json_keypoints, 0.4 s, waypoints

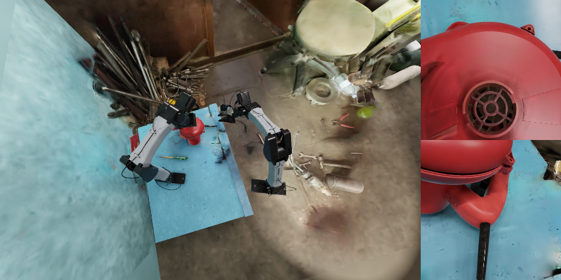R 403 17 125, -14 87 -46, 99 14 -3, 35. L 319 190 226, 25 5 -97, 19 -98 0, 63. Camera 67 -5 885, 24 9 -97, 9 -99 -7
{"right": {"points": [419.9, -88.4, 180.4, 375.8, 12.6, 125.6, 430.2, 20.5, 123.8]}, "left": {"points": [289.6, 184.7, 342.3, 327.1, 149.5, 226.2, 311.5, 231.0, 226.1]}}

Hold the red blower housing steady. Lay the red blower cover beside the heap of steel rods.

{"right": {"points": [399.4, -24.8, 114.2, 356.1, 76.3, 58.7, 411.1, 81.0, 52.3]}, "left": {"points": [305.5, 189.1, 296.2, 339.8, 153.0, 179.5, 327.9, 234.3, 179.8]}}
